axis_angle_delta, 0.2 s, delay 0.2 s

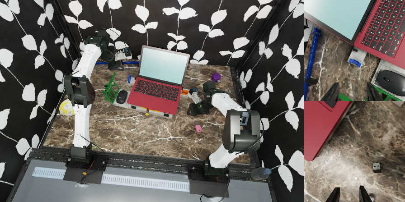R 305 -217 69, 13 37 -92, 42 -86 -29, 26. L 511 197 181, 26 -48 -84, -95 -27 -14, 36. Camera -175 -28 909, 54 4 -84, 9 -100 2

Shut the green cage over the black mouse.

right position: 1.3 -2.4 0.3; rotation: -0.63 -0.48 0.61 15.2; gripper: 2.7
left position: -2.9 5.3 -4.0; rotation: 0.56 0.27 -0.79 15.3; gripper: 3.6
